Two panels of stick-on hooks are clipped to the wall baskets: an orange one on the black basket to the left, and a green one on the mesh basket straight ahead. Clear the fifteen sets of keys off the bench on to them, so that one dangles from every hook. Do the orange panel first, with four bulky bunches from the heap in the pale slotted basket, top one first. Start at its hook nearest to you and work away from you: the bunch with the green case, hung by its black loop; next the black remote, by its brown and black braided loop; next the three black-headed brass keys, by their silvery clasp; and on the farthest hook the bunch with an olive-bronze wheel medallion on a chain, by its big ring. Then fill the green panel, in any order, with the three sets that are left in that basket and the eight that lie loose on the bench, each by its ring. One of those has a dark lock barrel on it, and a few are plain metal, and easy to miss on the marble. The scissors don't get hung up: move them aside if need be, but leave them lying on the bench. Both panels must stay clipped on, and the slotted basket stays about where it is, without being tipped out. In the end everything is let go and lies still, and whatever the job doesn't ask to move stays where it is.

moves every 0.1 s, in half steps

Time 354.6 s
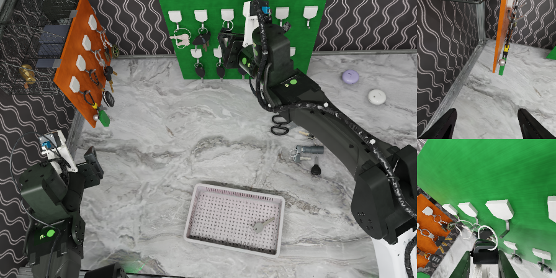C562 R491646391448519583578550537029 L402666329478544587597498525068

R499522508
R499520508
R499520508
R499520508
R499520508
R499520508
R498518506
R500510504
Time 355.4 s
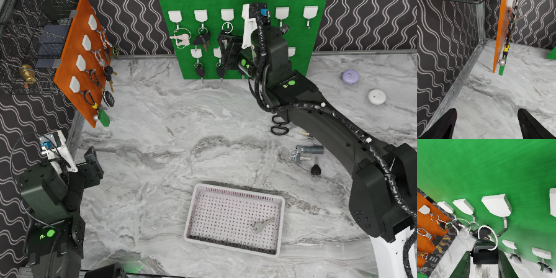C562 R490649392449520583578550536029 L402666329478544587597498525068

hold
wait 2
R500502504
R500508506
R501514510
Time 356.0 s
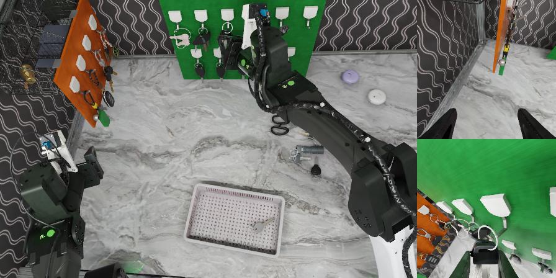C562 R490649392449520584578550536029 L402666329478544587597498525068

R500516508
R501516510
R503514510
R503516512
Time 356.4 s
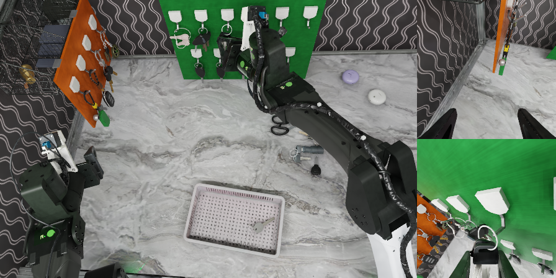C562 R490652393449520584579550536029 L402666329478544587597498525068

R503512510
R503512510
R501512510
R501510512
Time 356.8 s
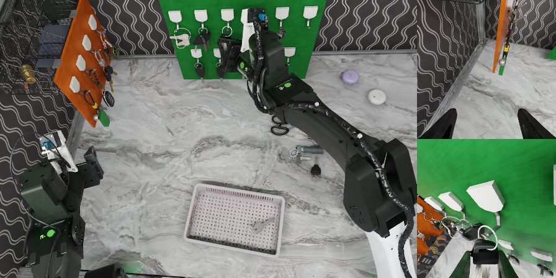C562 R490654394449520584579550535029 L402666329478544587597498525068

R503512512
R503512514
R503508510
R502504506
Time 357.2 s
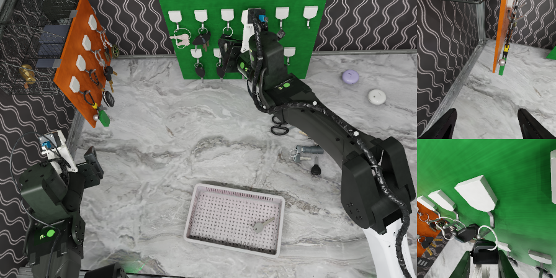C562 R490656396450520584579550535029 L402666329478544587597498525068

hold
hold
hold
hold
hold
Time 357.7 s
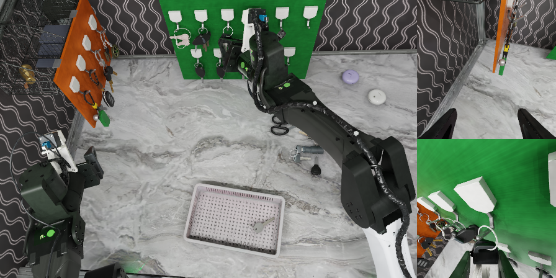C562 R490656397450520584579551535029 L402666329478544587597498525068

hold
hold
hold
hold
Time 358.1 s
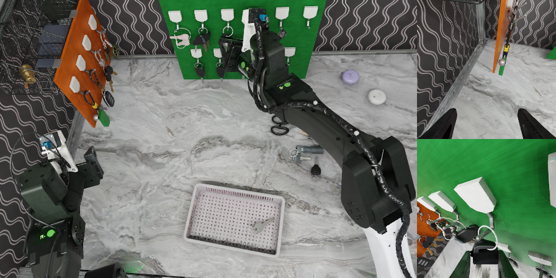C562 R490656396449520584578551536029 L402666329478544587597498525068

hold
hold
R500500500500500498514
R500502500500500498514
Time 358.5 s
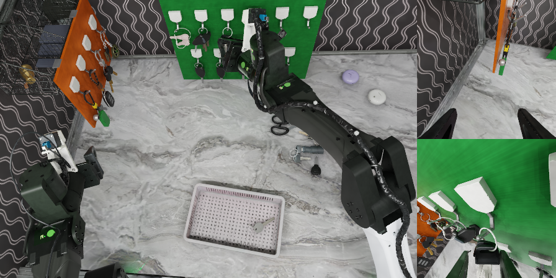C562 R490656396449520584578551536037 L402666329478544587597498525068

R500500500500500498509
hold
hold
hold
